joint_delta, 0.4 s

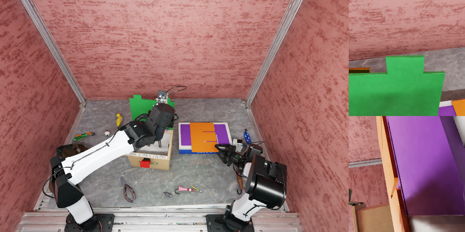R joints -25 94 26 28 -68 54, 327 -286 82, 64 72 -26, -19 -18 -96, 33. L joints -52 100 99 -29 -41 -20, 380 -17 327, 91 -13 -39, -14 -99 -1, 11. Camera -117 -56 892, 63 0 -77, 0 -100 1

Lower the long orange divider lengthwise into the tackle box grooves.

R501498502494502495467 L500500500500500500499
